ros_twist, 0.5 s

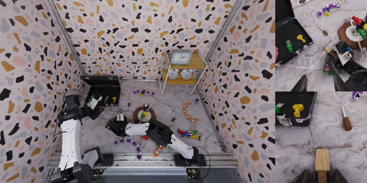R 310 177 18, 88 5 -48, 5 -100 -1, 38. L 256 288 238, 61 -45 -65, -59 -80 0, 43. Camera -129 62 879, 64 -2 -77, 0 -100 2

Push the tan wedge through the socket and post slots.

right_twist: {linear: {x: 0.016, y: -0.004, z: -0.011}, angular: {x: 0.01, y: 0.00, z: -0.02}}
right_gripper: {position: 0.039}
left_twist: {linear: {x: 0.000, y: 0.000, z: 0.000}, angular: {x: 0.00, y: 0.00, z: 0.00}}
left_gripper: {position: 0.043}
